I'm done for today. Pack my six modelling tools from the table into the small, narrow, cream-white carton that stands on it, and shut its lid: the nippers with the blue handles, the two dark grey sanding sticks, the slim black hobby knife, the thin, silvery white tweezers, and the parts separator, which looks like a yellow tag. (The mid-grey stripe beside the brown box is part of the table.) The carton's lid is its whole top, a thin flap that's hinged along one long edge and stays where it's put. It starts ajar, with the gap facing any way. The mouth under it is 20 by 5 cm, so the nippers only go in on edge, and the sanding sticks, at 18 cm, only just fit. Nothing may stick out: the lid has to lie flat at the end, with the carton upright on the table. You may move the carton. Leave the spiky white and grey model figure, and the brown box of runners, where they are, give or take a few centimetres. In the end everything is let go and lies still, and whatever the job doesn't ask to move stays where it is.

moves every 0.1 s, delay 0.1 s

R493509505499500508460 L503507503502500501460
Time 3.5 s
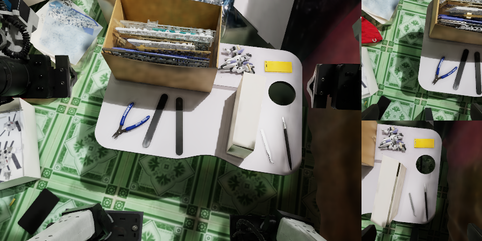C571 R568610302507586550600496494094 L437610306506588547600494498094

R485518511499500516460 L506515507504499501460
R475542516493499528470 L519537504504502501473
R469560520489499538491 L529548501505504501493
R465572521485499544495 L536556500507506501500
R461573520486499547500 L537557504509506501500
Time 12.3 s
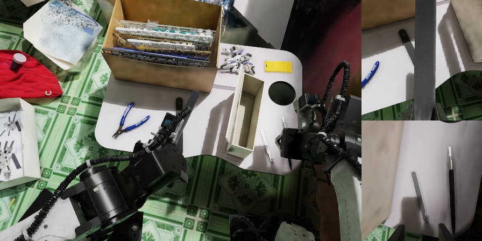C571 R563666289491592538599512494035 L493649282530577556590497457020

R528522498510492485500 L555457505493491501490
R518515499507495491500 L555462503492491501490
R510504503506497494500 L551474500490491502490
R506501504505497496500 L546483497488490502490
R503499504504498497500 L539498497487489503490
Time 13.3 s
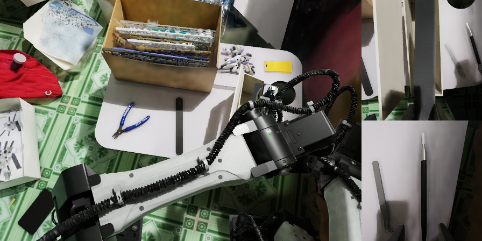C571 R572676285501590544600498500035 L536646285513592537596497473020

L506511512498496500490
L503504511499496500490
L502496509501497499490
L503492507501498498490
L503490506501498497490
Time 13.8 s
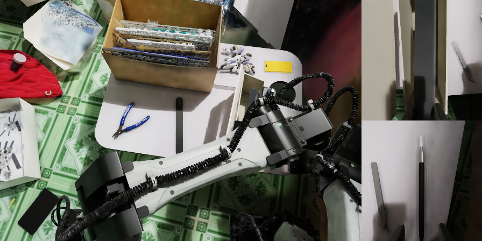C571 R572676286503589546600497501035 L537654287507594533597502475020

L504489506501498497490
L504489506501498497490
L504489506502498497490
L502492505501498498490
L499496502
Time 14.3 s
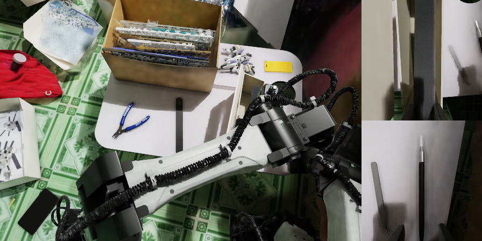C571 R572676286503589546600497501035 L539652288509593534597499476020

L499498501
hold
L498500499
L498500500
hold
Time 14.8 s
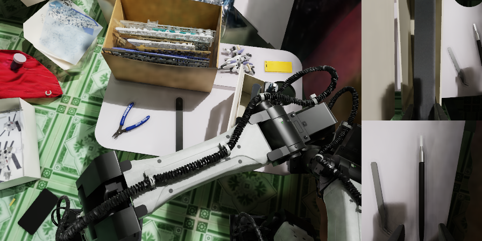C571 R572676286503589546600497501035 L539651289510593535597498477020

hold
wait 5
L497503498497502501490
L494506495494503502490
L494510495488503504490
L494513496483503505490
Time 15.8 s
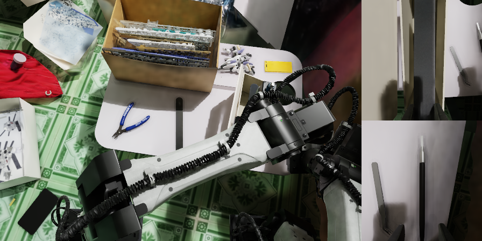C571 R572676286502589546600497501035 L538652289508594533597499477020

L497515497479503506490
L498515496476503506490
L499513495475503506490
L498511493474503506490
L497510495478503505490
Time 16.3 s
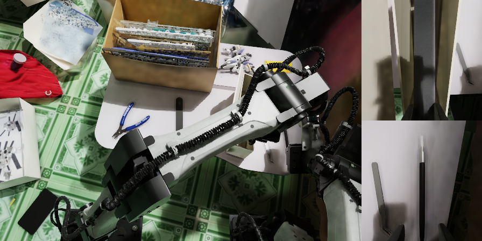C571 R572676286502589546600497501035 L539656293503599512598500479020

L496510497482503505490
L498511500489503503490
L502511504494502501490
L500510500496502501490
L500508499496501501490
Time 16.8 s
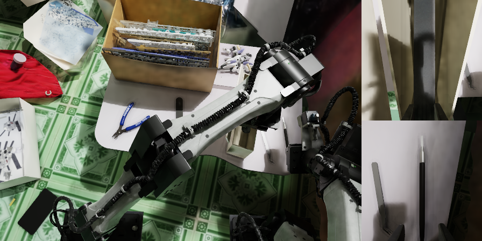C571 R572676286502589546600497501035 L540659298500600501598500480020

L499505496496501500490
L499504495496502500490
L499503494496502500490
L499503494496502500490
L499503494496502500490
L499503493496502500490
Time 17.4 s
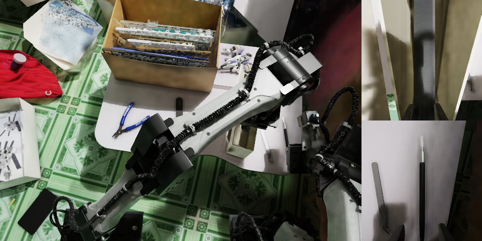C571 R572676286502589546600497501035 L540660299500600500598500480020

L499503494497502501490
L499503495497501501490
L498503496
L498503497
L499503498
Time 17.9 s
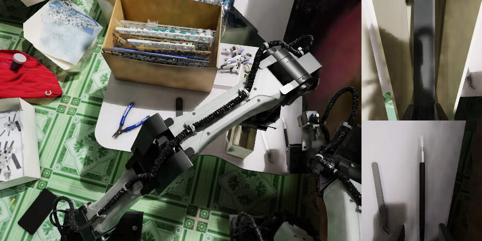C571 R572676286502589546600497501035 L540660298500600498598499479020

L499502499
L499502499
hold
hold
hold
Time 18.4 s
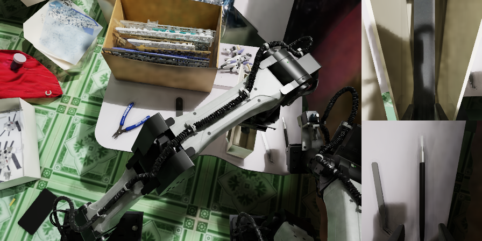C571 R572676286502589546600497501035 L539661298499600497598500479020

hold
L501500502502499500514
L502499505503499499508
L503497507507498499505
L504494508510497498500
L504484502519497495500
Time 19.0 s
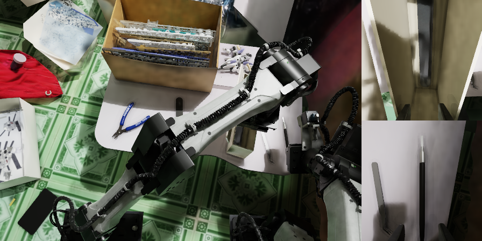C571 R572676286502589546600497501035 L539662297498600496598501479028

L505469498528497490500
L507443491535498485500
L513423490538499480500
L503413492534499479500
L488412492527498481500
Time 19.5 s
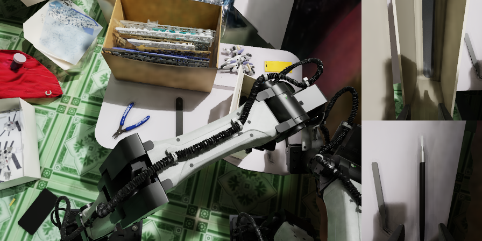C571 R572676286502589546600497501035 L536654288502598518597503477028

L468427496521496483500
L454441498518494483500
L441474501515493488500
L439496506514491489500
L448523516513489491500
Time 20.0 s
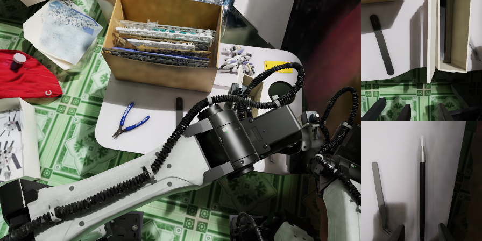C571 R572676286502589546600497501035 L517639280511594532597496477028

L460538523514488491500
L478548531515488491500
L489551536516488490500
L501544539517489489500
L507538540518490489500
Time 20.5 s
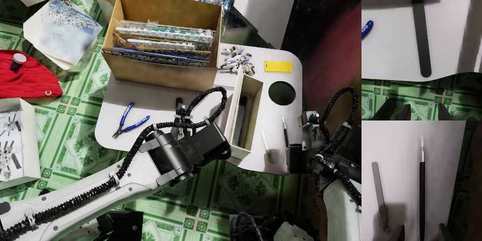C571 R572676286502589546600497501035 L495664282501594535600502491028

L510525533515492491500
L508516526512494493500
L510500522511496493500
L511492520511497493500
L510489518510497494500
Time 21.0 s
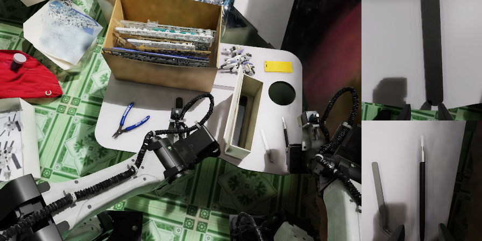C571 R572676286502589546600497501035 L493678286500593538600502496028

L508489517510497495500
L507490516509497495500
L507490516509497495500
L506491514508497495500
L505492510506498496500
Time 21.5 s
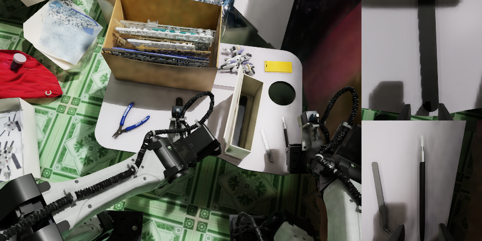C571 R572676286502589546600497501035 L495677288502591542600499497028

L503494506504499497500
L502496503502499498500
L501497501
L500497500
L500498499
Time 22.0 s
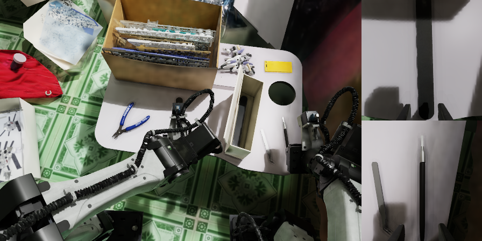C571 R572676286502589546600497501035 L496676291503589545600497499028

L500498499
hold
hold
hold
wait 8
L502503500501499499520
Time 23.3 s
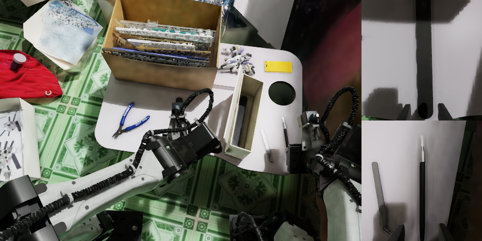C571 R572676286502589546600497501035 L496675291504589546600496499028

L504505502502497497520
L504513501502497497511
L505519500502497497500
L505521500
L506521501501501499500
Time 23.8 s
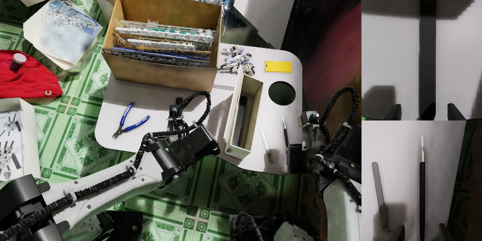C571 R572676286502589546600497501035 L495678290504589546600495502047

L506518501
L506515502501502500500
L504513501501502501500
L502512499500502502500
L502510499
